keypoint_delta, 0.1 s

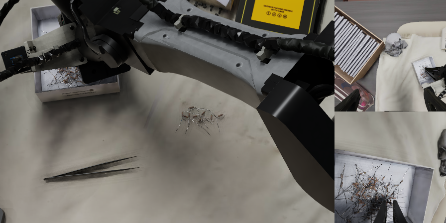R -135 766 366, -39 86 31, -27 -43 86, 11. L -321 487 409, 8 87 49, 98 2 -19, 93. Camera 797, -2 94 33, 100 2 0

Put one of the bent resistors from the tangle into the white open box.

R500498500507508484496492516 L500500500
